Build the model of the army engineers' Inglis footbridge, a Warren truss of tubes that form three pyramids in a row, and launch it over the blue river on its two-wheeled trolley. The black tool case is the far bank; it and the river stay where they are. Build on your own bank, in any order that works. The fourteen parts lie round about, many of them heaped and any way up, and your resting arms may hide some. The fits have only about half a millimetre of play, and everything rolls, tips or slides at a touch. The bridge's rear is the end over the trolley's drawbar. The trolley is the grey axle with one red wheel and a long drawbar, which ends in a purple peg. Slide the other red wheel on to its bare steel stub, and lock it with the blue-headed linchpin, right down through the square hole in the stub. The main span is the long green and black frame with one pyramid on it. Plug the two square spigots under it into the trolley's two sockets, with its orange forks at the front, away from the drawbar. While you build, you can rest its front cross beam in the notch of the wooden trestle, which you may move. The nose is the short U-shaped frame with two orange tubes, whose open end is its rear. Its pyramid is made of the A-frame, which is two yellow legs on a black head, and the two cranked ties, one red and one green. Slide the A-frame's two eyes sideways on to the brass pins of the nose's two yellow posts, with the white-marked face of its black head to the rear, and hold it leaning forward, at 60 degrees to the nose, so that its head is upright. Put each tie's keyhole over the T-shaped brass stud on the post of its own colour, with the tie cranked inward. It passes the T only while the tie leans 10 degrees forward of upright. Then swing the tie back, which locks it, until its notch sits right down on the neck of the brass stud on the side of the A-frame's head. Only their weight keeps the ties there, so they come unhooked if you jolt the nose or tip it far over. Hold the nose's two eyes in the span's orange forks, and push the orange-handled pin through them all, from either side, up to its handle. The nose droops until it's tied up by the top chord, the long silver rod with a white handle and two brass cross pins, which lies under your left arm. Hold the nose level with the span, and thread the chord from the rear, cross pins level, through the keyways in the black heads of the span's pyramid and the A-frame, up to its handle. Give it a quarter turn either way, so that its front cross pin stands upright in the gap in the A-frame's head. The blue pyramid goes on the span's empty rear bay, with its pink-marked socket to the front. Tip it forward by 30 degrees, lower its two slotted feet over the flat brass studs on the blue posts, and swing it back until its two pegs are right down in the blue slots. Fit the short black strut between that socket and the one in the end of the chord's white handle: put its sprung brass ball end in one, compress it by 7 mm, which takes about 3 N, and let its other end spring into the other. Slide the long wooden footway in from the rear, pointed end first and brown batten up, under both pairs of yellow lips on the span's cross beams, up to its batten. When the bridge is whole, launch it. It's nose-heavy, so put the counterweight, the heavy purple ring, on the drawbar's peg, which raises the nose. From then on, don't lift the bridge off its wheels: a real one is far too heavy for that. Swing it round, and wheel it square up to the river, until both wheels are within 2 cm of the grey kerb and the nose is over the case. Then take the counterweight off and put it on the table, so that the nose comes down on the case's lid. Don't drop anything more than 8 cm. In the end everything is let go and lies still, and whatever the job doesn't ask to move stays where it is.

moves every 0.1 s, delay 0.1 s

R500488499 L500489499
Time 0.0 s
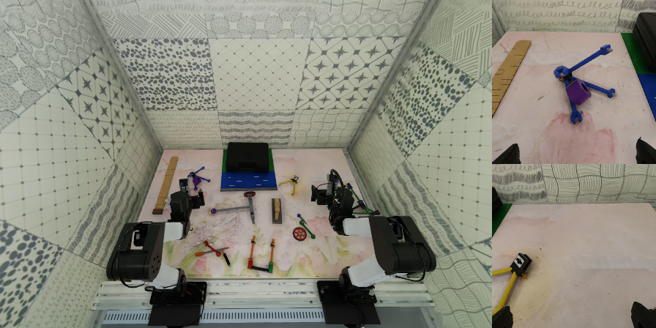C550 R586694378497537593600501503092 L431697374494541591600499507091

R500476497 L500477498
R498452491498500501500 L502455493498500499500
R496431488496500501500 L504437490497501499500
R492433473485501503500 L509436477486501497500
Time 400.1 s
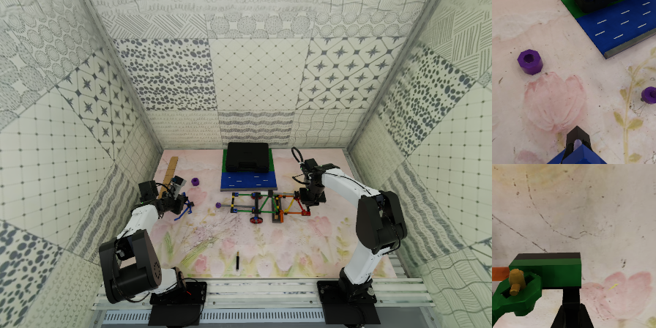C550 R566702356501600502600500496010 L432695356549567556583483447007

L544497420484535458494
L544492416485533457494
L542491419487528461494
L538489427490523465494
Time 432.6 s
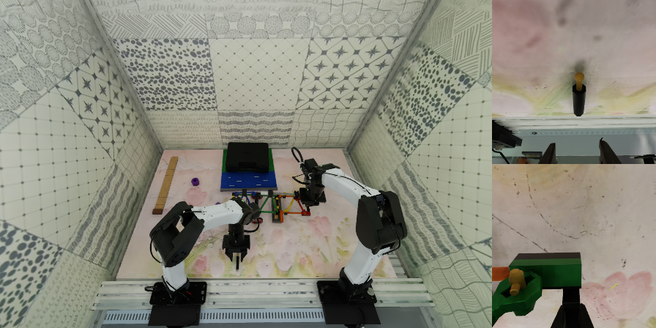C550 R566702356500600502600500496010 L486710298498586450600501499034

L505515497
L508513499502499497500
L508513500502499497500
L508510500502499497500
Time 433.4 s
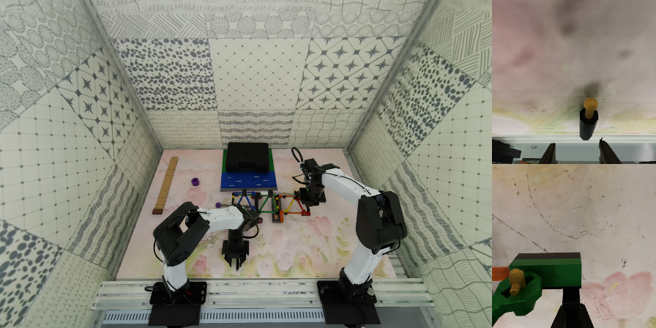C550 R566702356500600502600500496010 L485716296498587450600502498034

L507508500501498498500
L508505501501499497500
L508502501501499497500
L507502501501499497500
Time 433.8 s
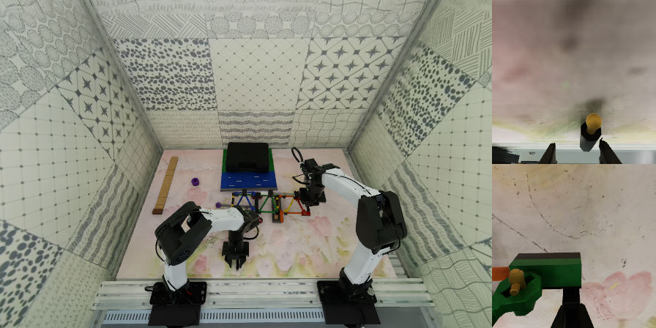C550 R566702356500600502600500496010 L486717296498587450600502498034

L506502501
L506502501
L506501500
L505500500
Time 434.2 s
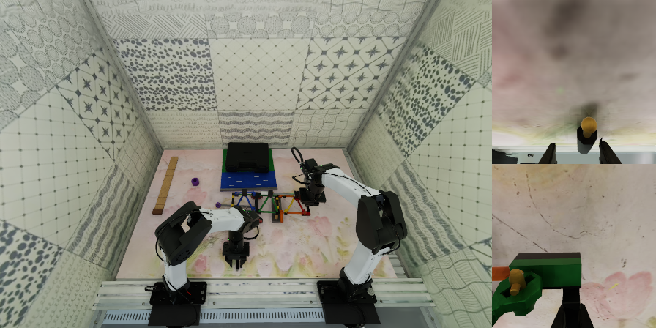C550 R566702356500600502600500496010 L486718296499587451600501499034

L503500499
hold
hold
hold
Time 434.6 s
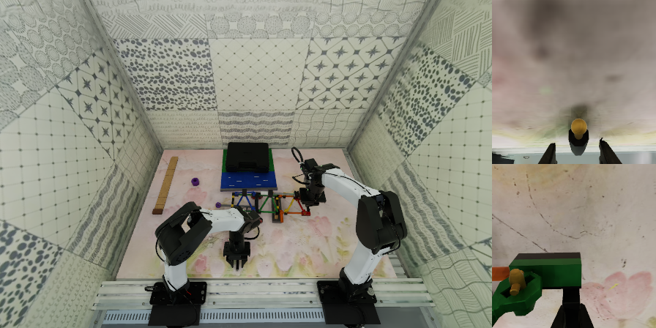C550 R566702356500600502600500496010 L487718296500587451600499499034

hold
L499499500500500500466
L499499500500500500466
L499499500500500500487
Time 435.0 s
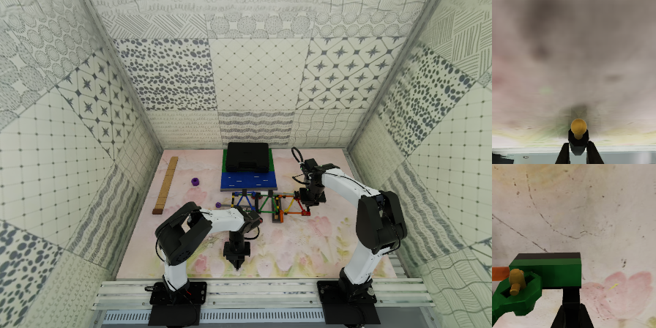C550 R566702356500600502600500496010 L487718296500587451600499499010

L500499500500500500491
L500499500500500500491
L500499500500500500491
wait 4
L501490502
L503480504501500499491
L507467514502493495491
L512457525504486491491
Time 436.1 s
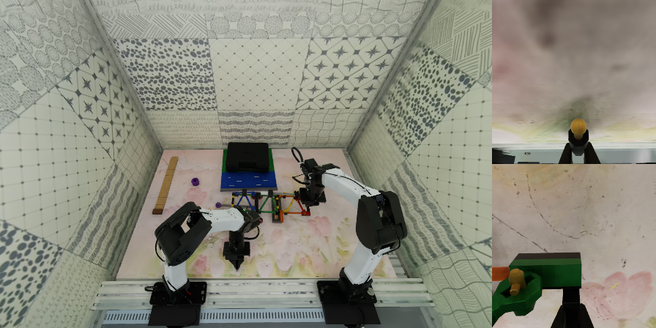C550 R566702356500600502600500496010 L488715296501587451600499500010

L519454537506476485491
L523455544507470482491
L527458546508466479491
L532460549510464476491
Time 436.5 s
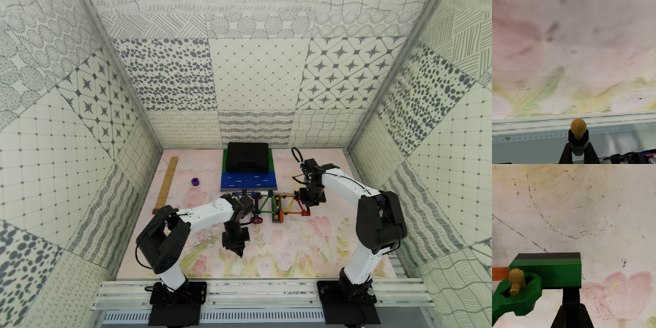C550 R566702356500600502600500496010 L492702307526588461595484526010

L535460552512462474491
L535461552512461473491
L534462553511461473491
L535460557512460472491
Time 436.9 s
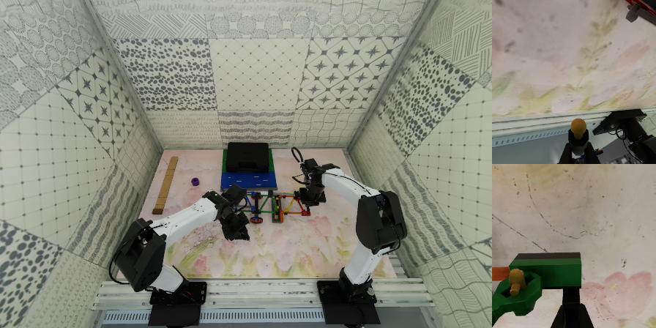C550 R566702356500600502600500496010 L499692319555582485574461555010

L538455562513460471491
L539450566515459470491
L538448573516460471491
L536447576516462472491
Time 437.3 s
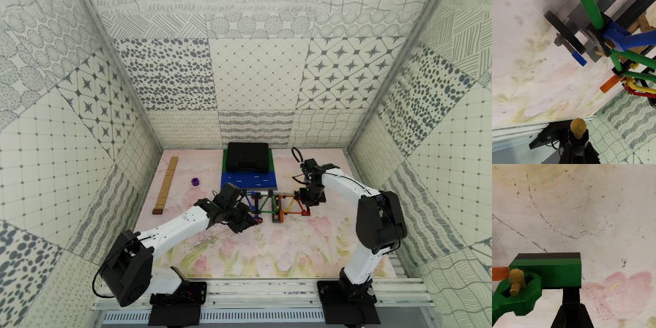C550 R566702356500600502600500496010 L508685333571569515539444573010

L526457569514470477491
L517470560512479483491
L510478546510487488491
L507479538510492491491
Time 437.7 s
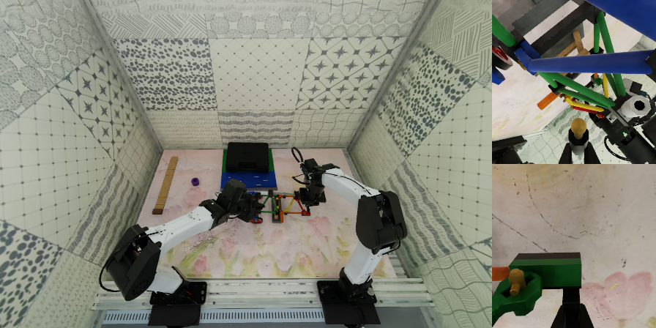C550 R566702356500600502600500496010 L513681346574558534515437576010

L505476531510494492491
L506475525510496493491
L506475521510497493491
L506476520510497494491
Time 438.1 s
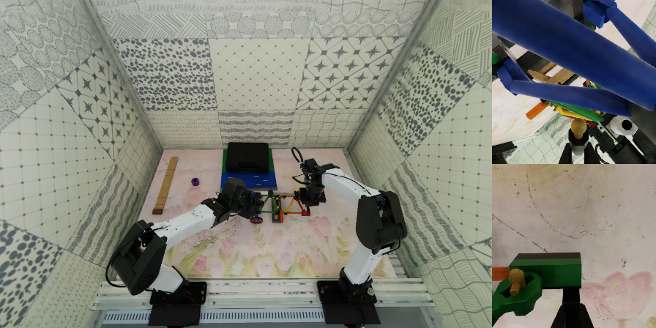C550 R566702356500600502600500496010 L513681349574557537512436576010

L506476520510497494491
L505477519509497494491
L505479517508497495491
L503485512506498496491
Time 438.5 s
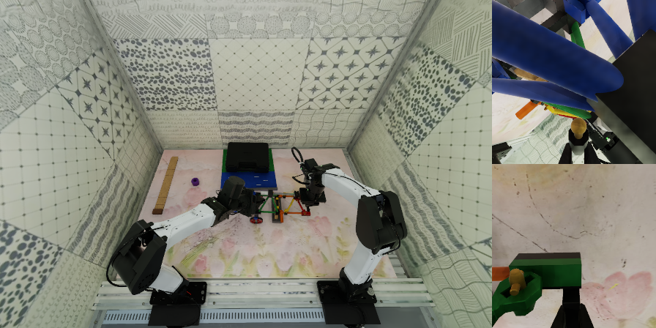C550 R566702356500600502600500496010 L514678352575553540508432573010

L502492507504499498491
L501497503
hold
hold
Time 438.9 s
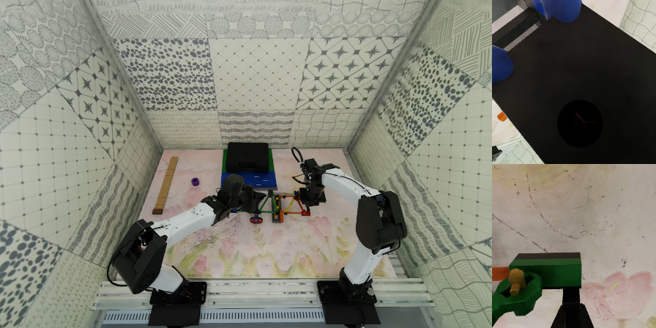C550 R566702356500600502600500496010 L515675354575550543506430571010

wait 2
L499500488499501501491
L498501476498503502491
L495493461496506505491
L492486447495509507491
L489492427489515513491
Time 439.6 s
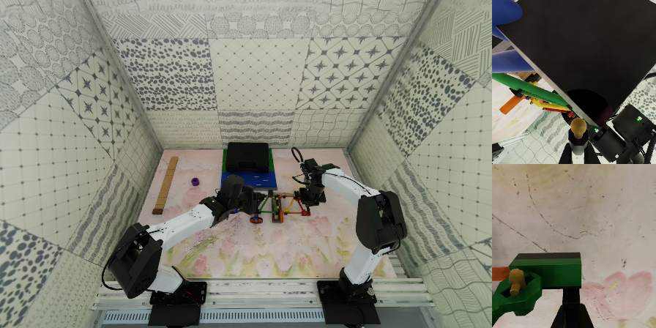C550 R566702356500600502600500496010 L515671347576550541509430571010

L487502414485521520491
L496523408480526526491
L503540405476531530491
L515562418474533533491
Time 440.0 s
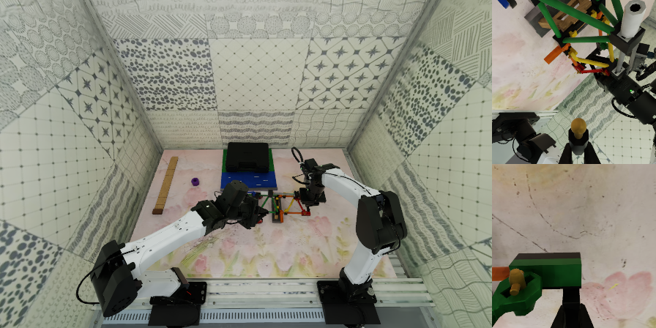C550 R566702356500600502600500496010 L517669324573566518535441573010

L523576432473533535491
L530581445475532533491
L532576449476532530491
L526565454479528524491
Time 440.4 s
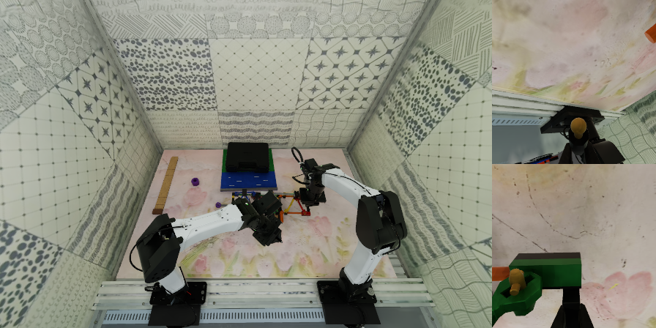C550 R566702356500600502600500496010 L532694310547586480572476566010

L520558458482524520491
L504543465486517515491
L493531472489511511491
L486519478492506508491
